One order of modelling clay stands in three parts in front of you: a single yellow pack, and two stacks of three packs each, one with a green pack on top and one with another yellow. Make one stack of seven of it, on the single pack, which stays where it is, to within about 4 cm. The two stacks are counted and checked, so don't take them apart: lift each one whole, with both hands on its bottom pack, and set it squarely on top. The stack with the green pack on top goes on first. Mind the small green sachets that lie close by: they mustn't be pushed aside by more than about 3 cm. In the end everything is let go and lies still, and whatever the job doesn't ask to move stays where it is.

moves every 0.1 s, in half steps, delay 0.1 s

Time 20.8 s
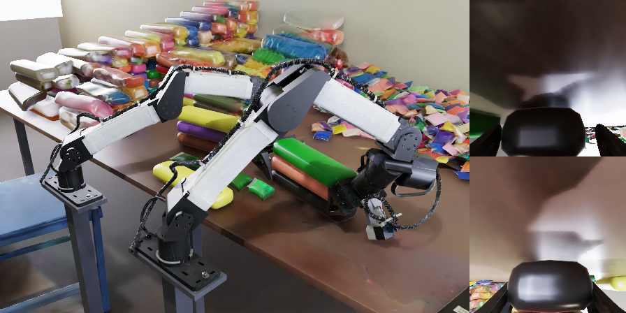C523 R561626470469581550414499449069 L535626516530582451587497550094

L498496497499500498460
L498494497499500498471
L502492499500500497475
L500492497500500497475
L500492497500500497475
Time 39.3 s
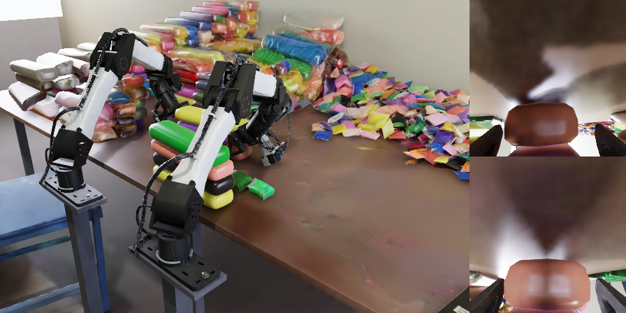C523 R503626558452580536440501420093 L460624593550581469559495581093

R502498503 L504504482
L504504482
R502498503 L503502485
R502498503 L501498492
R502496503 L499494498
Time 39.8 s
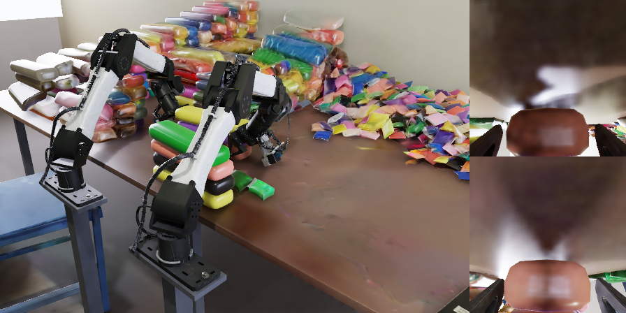C523 R503626558453581536440501420093 L461626590549581466559498581093

R501496502 L497492502
R501496502 L497492502
R501496502 L498492504
R501496502 L500492503
R501496502 L500490503
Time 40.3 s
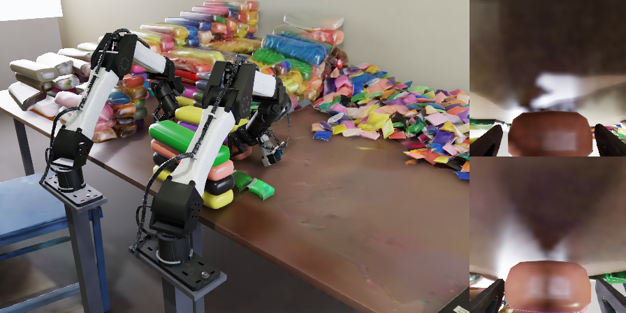C523 R503626558454581536440501420093 L461626590548581466559499581093

R501496502 L500490503
R501496502 L500492503
R501496502 L500496500
R501496502
R501496502
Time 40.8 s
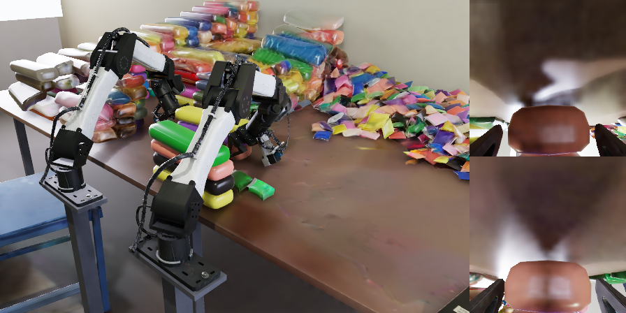C523 R503626558454581536440501420093 L461625590548581467559498581093

R501496502
R501496502
R501496502
R501496502
R501496502
R501496502
R502496503502500499460 L502500499500500500460
R505496503502500499460 L503500500500500500460
R504498502500500500471 L503500500500502500472
R503498500500500500476 L503500498499502498475
R503498500500500500476 L502500499499500498475
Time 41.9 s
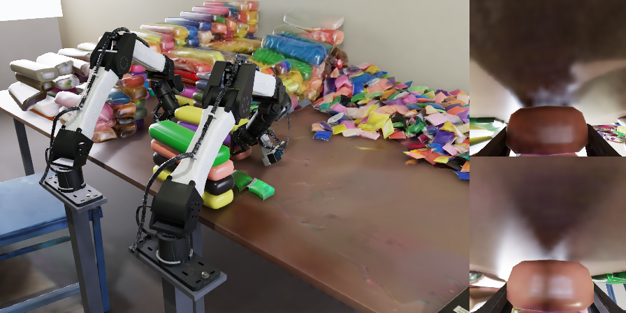C523 R504626559454581537440502420069 L461625590548581468559497581070

R503498500500500500477 L503500498499500498475
R503492500 L502494496
R503484498 L502486496
R503466490 L501466489
R500450484 L501448482
R501430472 L501428469
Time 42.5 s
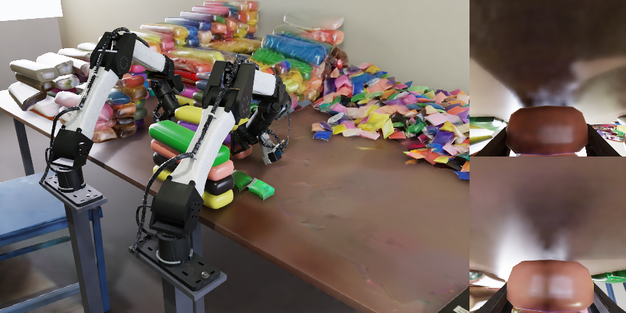C523 R504625559455581536440502420069 L461625590549581468559497581070

R498412458 L502412458500502500490
R498400443500502500490 L505402442
R501400430 L509404434
R499414424 L510418429494506499490
R497428426 L508434430493504501490
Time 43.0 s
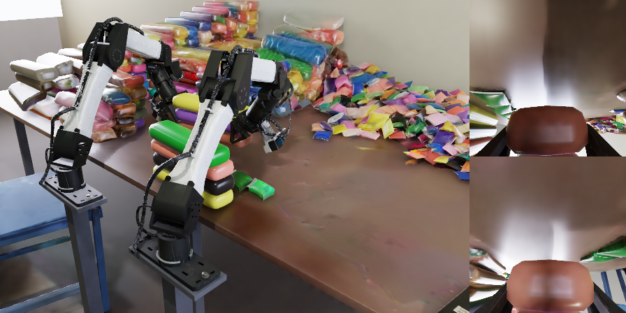C523 R504613554455581538440505420069 L461612585549582470558494581070

R495448438 L504452441493504501490
R493458449 L503462449493504501490
R494470464 L503472465496504501490
R494476469 L503478472496504501490
R493480472 L503482475496504501490
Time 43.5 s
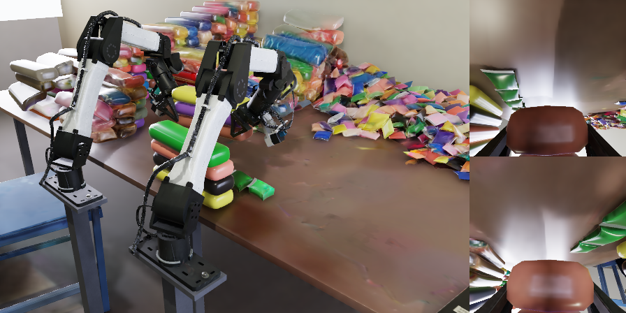C523 R504606548455581538440504420069 L461605579549582469559495581070

R495480474 L503482475
R493480475 L501482476
R493480475 L501482476
R494482479 L502484480
R496486488 L500488487
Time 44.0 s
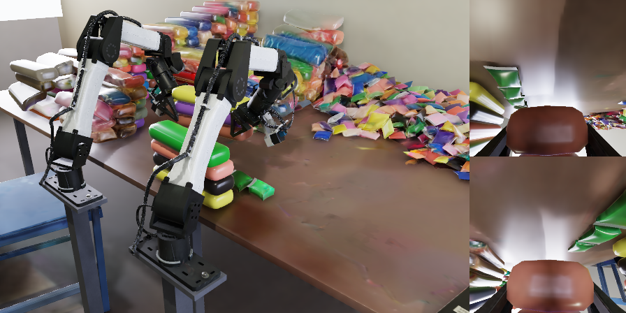C523 R504605545455581537439502421069 L461604577548582468560497580070

R496494495 L501496494
hold
L503504500
L503502500
L503504500
L503502500
R501494494503500500490 L502496493
R500488487 L503490488
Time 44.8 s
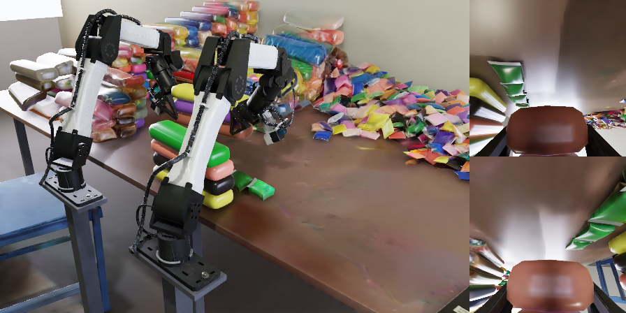C523 R504604544454581537439502421069 L461603576547582467560497580070

R501470472 L503470472
R500450462504500499490 L502452460
R499428444506500498490 L501430443502500496490
R496418430 L501420428
R494420418 L500420419
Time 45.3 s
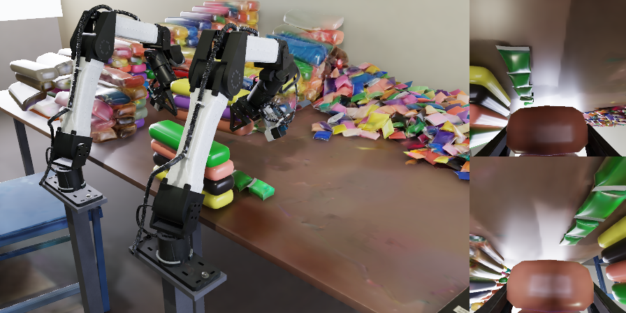C523 R504597536456581538438503422069 L462596569547582467561496579070

R493426414501500502490 L499426414497500500490
R488436410500502503490 L495438413497502500490
R484444408 L491444411
R479458412501502504490 L486458414497502502490
R476468417502502503490 L484466421498502501490
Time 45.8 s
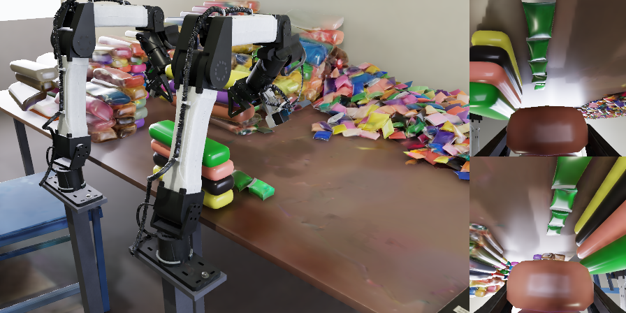C523 R503581518458581540436505423069 L462581551548581467563494577070

R479482438 L487480441
R475490443502502503490 L485488446498502501490
R474496441502504503490 L484492447498504501490
R476500450 L487498454
R475498449504506502490 L485496456500506500490
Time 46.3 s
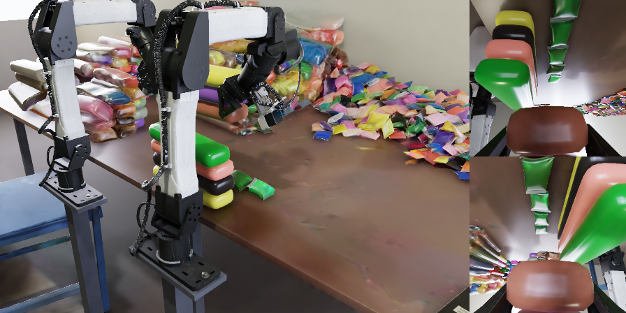C523 R498577501460581542432505427069 L459577537546581465567494574070

R473500450506506501490 L485500458502506499490
R475504459504506502490 L488504466
R480504468504504499490 L492504473500504497490
R487508477503504500490 L494508479499504498490
R488512479 L496512482
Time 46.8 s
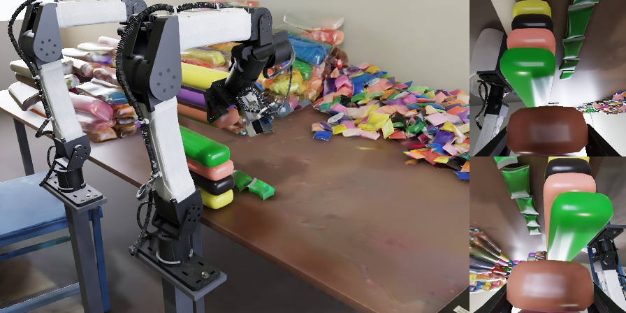C523 R492576490463581546428506431069 L455576527545581463571493570070

R493516485501502502490 L501516489497502500490
R497518492501502502490 L502518493
R502520499 L506520498497500500490
R506520508503498500490 L511520504
R511518514503498500490 L515518509499498498490
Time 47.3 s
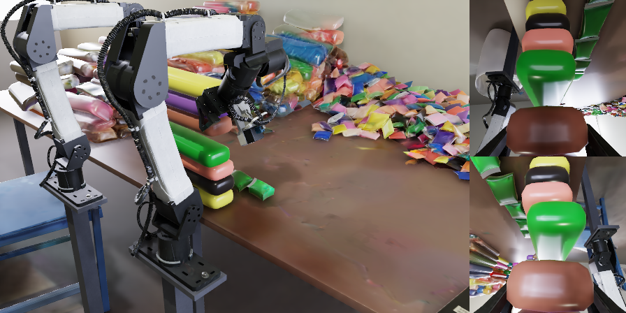C523 R489579484463581545426503433069 L453579523542582460573496568070

R514520517 L516520513
R514518517 L518518516
R515518519504498499490 L518518516502498496490
R516512520506498498490 L519512518
R516508520506498498490 L521508517
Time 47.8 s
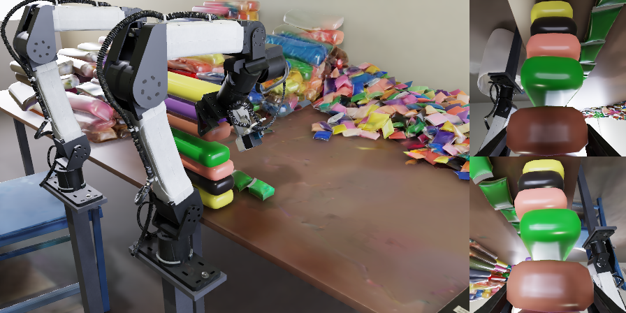C523 R488582484461581543426500433069 L452581522540582458573499568070

R515508519506498498490 L519506518
R515506519506498498490 L518506516
R515506519504498499490 L518506516
R515506519 L518506516
R514506517 L517506515
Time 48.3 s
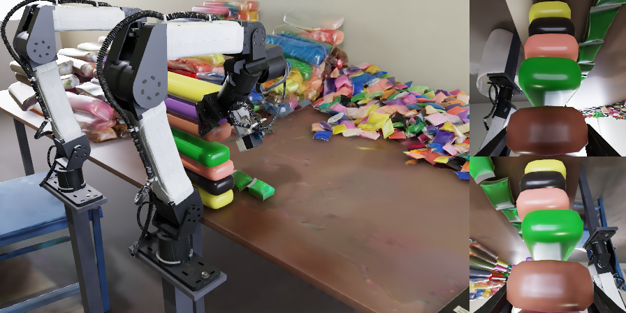C523 R489582484462581544426502433069 L453581523541582459573497568070

R508506514 L514506512
R506504511 L511504507
R502500506 L507502505
hold
R498496501
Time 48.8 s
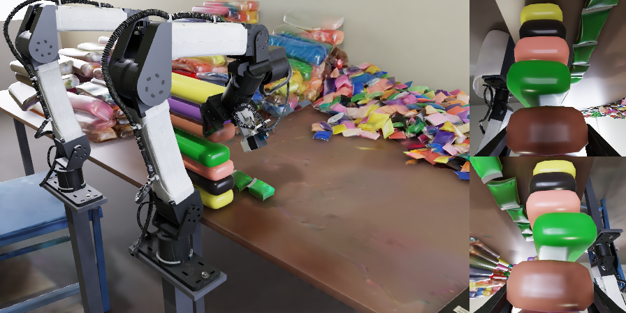C523 R491583486462581545426503432069 L454582525542582460573496568070

R497496500
R497496500
R497496500
R497496500
R497496500
R497496500
R496500498 L499500498
R495504497 L495504497
R491508495 L493508495
R488512491 L491510495
R487516493 L491514495
R491516495 L492512496
R493516498507502499490 L494512499
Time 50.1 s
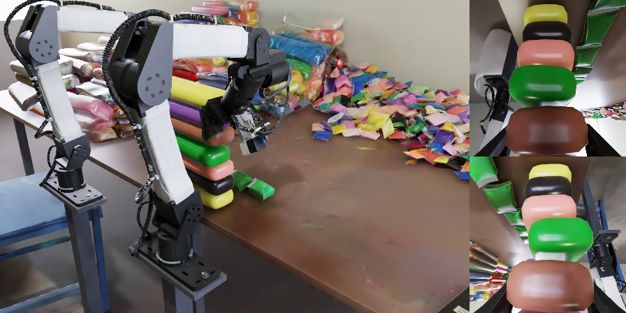C523 R490585485461582543426501432069 L454585524541581459573498568070

R493516498507502499490 L494512499
R493518498 L494516499
R500500500500500500490 L500500500
R500500500 L500500500
hold
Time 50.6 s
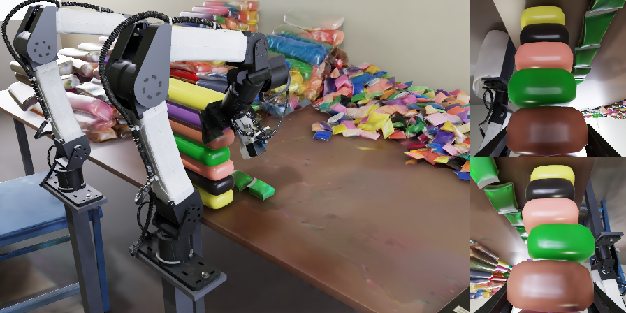C523 R490587485462581545426503433069 L454586524542581460573496568070

hold
R500500500500500500526 L500500500500500500524
R500500500500500500526 L500500500500500500524
R500500500500502500520 L498500501500500500519
L497506505
L495506507504500505500
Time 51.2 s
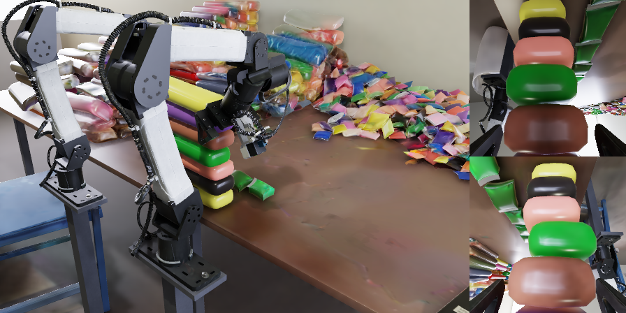C523 R490586486462580546427504432093 L455585523544580458573496568093

L495506507504500505500
L495506507504500505500
L495506507
L495506507
L495504504
R505502493 L492502506
R509502488 L489500511
R517500476 L478498520
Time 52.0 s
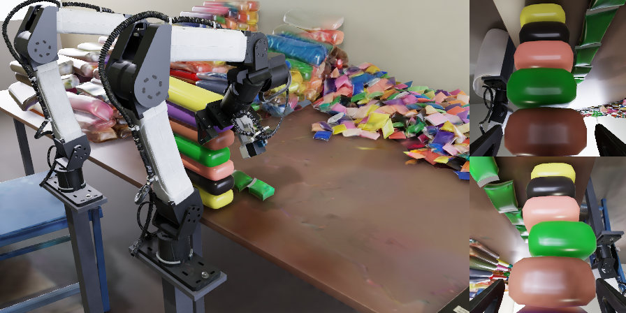C523 R490586486462580546426503433093 L454586524543581459573496568093

R526500465 L468496528
R528498452 L456494535
R525498447497492502500 L452492533
R512498457495490504500 L461494518
R507500461496490501500 L464494513501502502500
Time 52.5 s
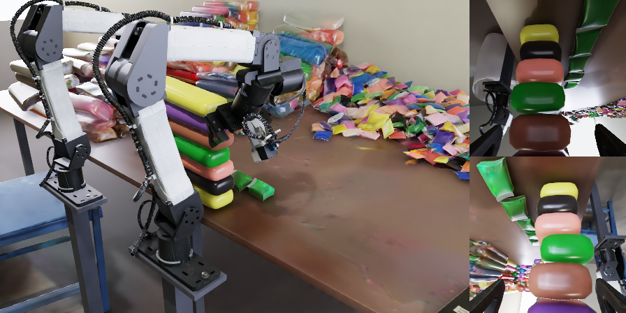C523 R498586480467581549423506437093 L449586531544581461572494569093

R504500463499492498500 L466494509504500499500
R506498462498496497500 L467492513504496499500
R506498465498498497500 L467492510504494499500
R501498469496496495500 L471490505504496499500
R496498472496496495500 L476490499
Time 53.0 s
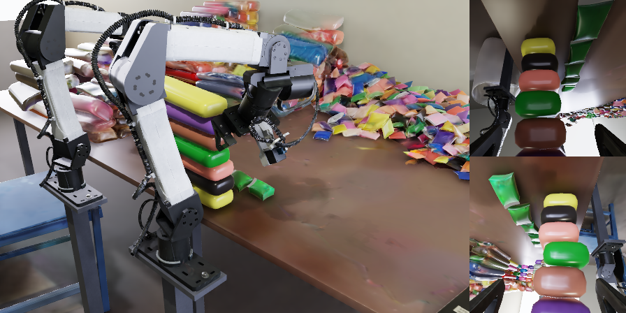C523 R501586476469581550423509437093 L445586536545582464571491570093

R495498471496496495500 L476490496504498499500
R496498470496498495500 L475490497504496499500
R500500467495498497500 L473490498504496499500
R495502471493498498500 L476492496
R490504475493496498500 L480494490
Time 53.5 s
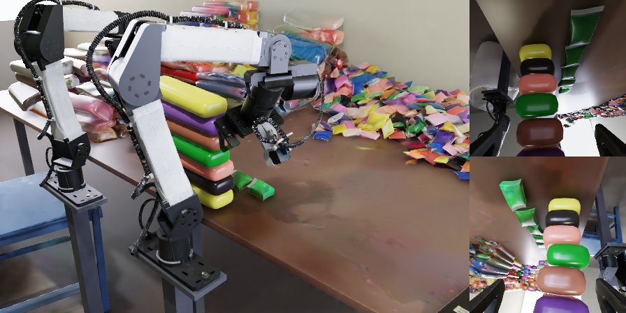C523 R504585474473581552422513439093 L443585538547582468570488570093

R487504477492496499500 L484494487
R485504478493496501500 L484494487
R487506480491496502500 L486494488
R487506480491496502500 L486494488
R488506481493496501500 L489496489
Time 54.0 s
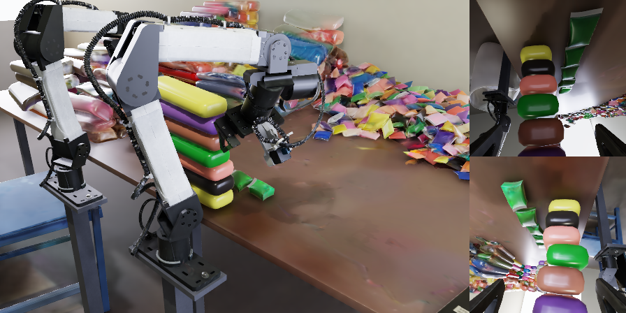C523 R503585473473581552422514439093 L442585538547582468570487570093

R492504486494496502500 L491498489
R493504491 L495500494
R496504495 L498504497
L499504498
L500504500
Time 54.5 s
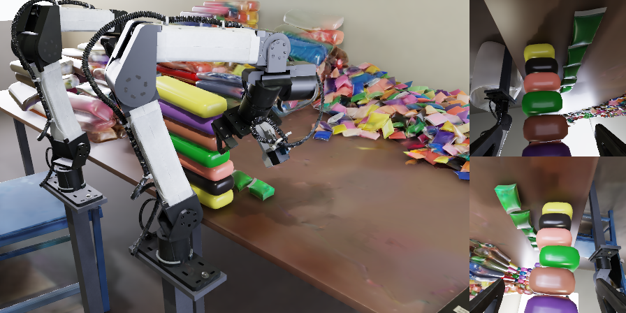C523 R502585471472583549423512437093 L441584537547582468570488571093

hold
hold
hold
hold
hold
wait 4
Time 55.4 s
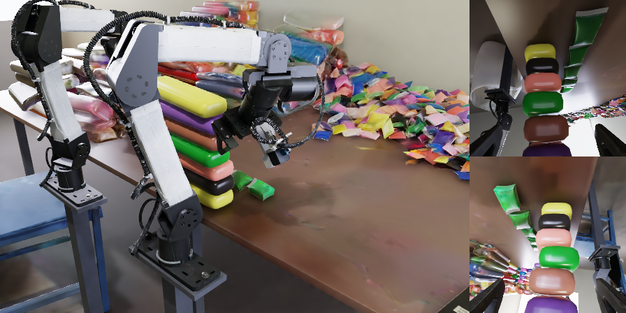C523 R502586471472583549423511437093 L441585537547582468570488571093

hold
hold
hold
hold
hold
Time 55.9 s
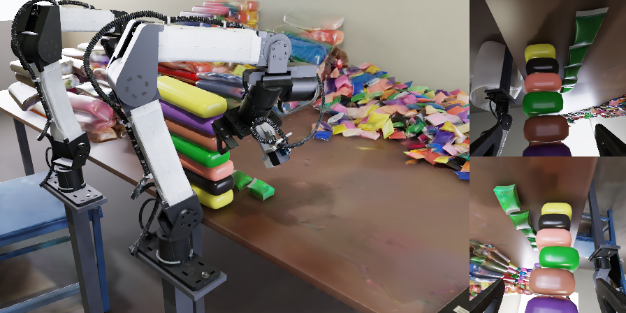C523 R502586471472583549423511437093 L441585537547582468570488571093

hold
hold
hold
hold
hold
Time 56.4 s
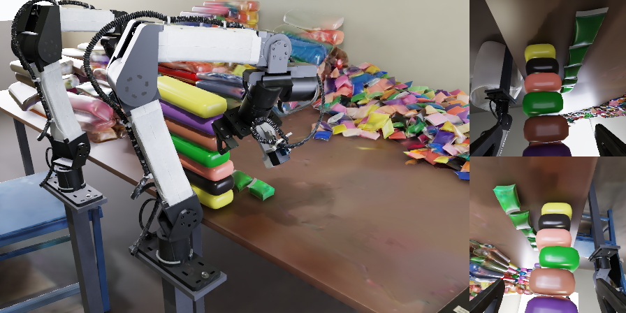C523 R502586471472583549423511437093 L441585537547582468570488571093

done
